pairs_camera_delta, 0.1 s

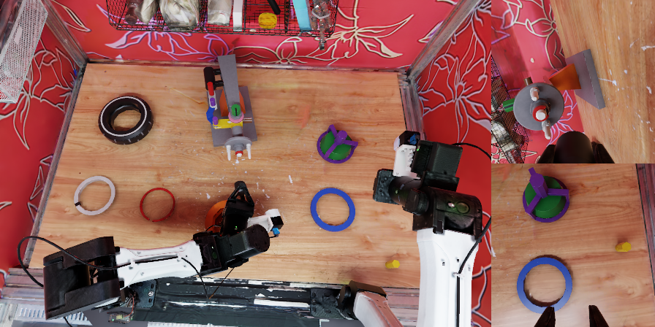R 320 41 702, 7 -11 99, 99 14 -6, 27. L -12 70 804, 11 -75 65, -23 62 75, 28. Camera 890, -1 -38 -93

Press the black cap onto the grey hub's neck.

R: rotation rx=-0.1 ry=+0.0 rz=+0.0 grip=-1 | L: position x=+3 y=-38 z=-15 rotation rx=+10.0 ry=+1.8 rz=+0.9 grip=-28
